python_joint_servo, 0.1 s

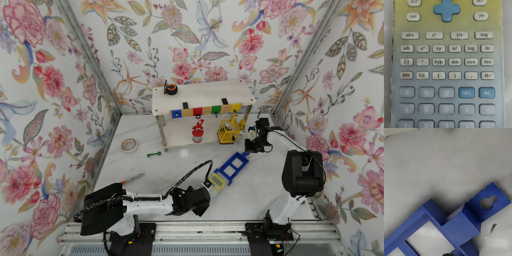R joints -1 105 76 -48 -13 3, 384 -274 74, 21 22 -95, -3 -97 -23, 0. L joints -74 86 41 -16 -14 -24, 134 1 41, 37 -38 -85, -73 -69 -1, 80. Camera -110 31 878, 64 1 -77, 0 -100 -1
right.servo_j([-0.020, 1.829, 1.327, -0.846, -0.219, 0.057])
right.gripper.move(0.000)
left.servo_j([-1.287, 1.506, 0.708, -0.275, -0.237, -0.410])
left.gripper.move(0.080)

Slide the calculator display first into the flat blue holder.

right.servo_j([-0.031, 1.805, 1.285, -0.807, -0.215, 0.018])
left.gripper.move(0.040)
